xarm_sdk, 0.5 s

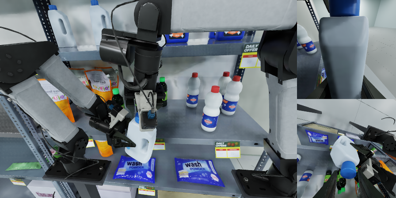R 59 81 214, 16 19 -97, -28 95 14, 48. L 73 110 99, -30 -94 -17, -95 32 -7, 50. Camera -255 11 420, 89 13 -45, 12 -99 -5
right.set_servo_cartesian([59.0, 80.8, 214.1, 171.9, 12.1, -165.0])
right.set_gripper_position(440)
left.set_servo_cartesian([72.8, 109.5, 99.0, -157.7, -79.6, -130.6])
left.set_gripper_position(464)

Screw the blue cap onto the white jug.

right.set_servo_cartesian([59.9, 84.8, 208.4, 172.3, 11.9, -164.9])
right.set_gripper_position(328)
left.set_servo_cartesian([72.7, 109.5, 99.2, -157.6, -79.7, -130.7])
left.set_gripper_position(95)
